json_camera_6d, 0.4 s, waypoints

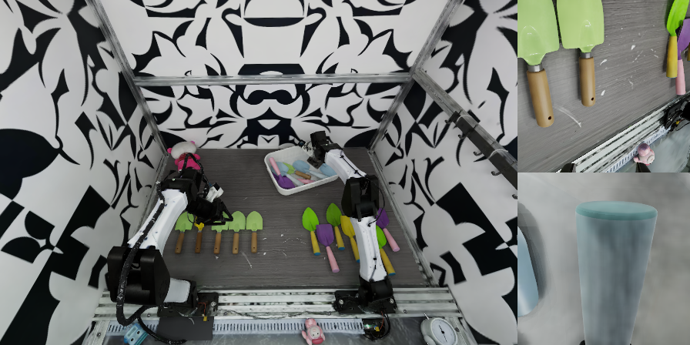R 295 -69 1099, 18 5 98, 63 -77 -7, 19. L -116 169 778, 64 48 60, 77 -41 -49, 37. Camera 884, 0 -63 -78
{"right": {"position": [0.295, -0.069, 1.099], "rotation": [-0.753, -0.636, 0.169, 0.634, -0.770, -0.073], "gripper": 0.019}, "left": {"position": [-0.116, 0.169, 0.778], "rotation": [-0.007, -0.774, 0.633, 0.772, -0.407, -0.489], "gripper": 0.037}}

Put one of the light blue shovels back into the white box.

{"right": {"position": [0.292, -0.050, 1.122], "rotation": [-0.763, -0.617, 0.191, 0.618, -0.783, -0.062], "gripper": 0.000}, "left": {"position": [-0.116, 0.169, 0.778], "rotation": [-0.007, -0.774, 0.633, 0.772, -0.407, -0.489], "gripper": 0.038}}
